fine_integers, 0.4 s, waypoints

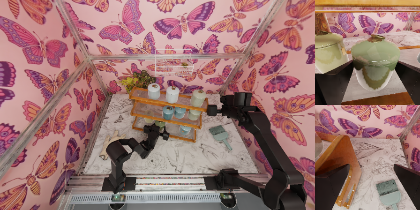R 353 -296 279, 76 3 -65, 4 -100 -1, 86. L 348 57 71, 91 -35 -23, -36 -93 -1, 72. Camera -48 69 800, 63 0 -77, -1 -100 -1
35283,-29558,27889,-28350,-470,-12980,8600,34821,5680,7058,22657,-4308,17887,7225

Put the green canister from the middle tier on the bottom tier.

35284,-29568,27890,-28327,-465,-13041,8600,34862,5633,6339,22646,-4344,17880,5644
